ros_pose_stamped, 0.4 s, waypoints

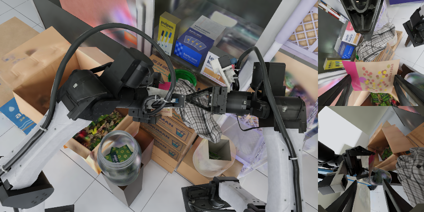R 205 -181 818, 38 88 -29, 40 -44 -81, 55. L 235 -105 786, 29 -66 -69, -83 19 -53, 82. Camera -81 -10 1297, 49 -15 -86, -16 -98 8
right_pose: {position: {x: 0.2050, y: -0.1808, z: 0.8183}, orientation: {x: -0.800, y: -0.063, z: -0.280, w: 0.527}}
right_gripper: {position: 0.0547}
left_pose: {position: {x: 0.2347, y: -0.1053, z: 0.7858}, orientation: {x: 0.505, y: -0.769, z: 0.388, w: 0.064}}
left_gripper: {position: 0.0824}

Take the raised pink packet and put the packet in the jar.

right_pose: {position: {x: 0.2263, y: -0.1394, z: 0.8075}, orientation: {x: -0.806, y: -0.080, z: -0.261, w: 0.525}}
right_gripper: {position: 0.0550}
left_pose: {position: {x: 0.2332, y: -0.1046, z: 0.7889}, orientation: {x: 0.504, y: -0.768, z: 0.389, w: 0.066}}
left_gripper: {position: 0.0778}
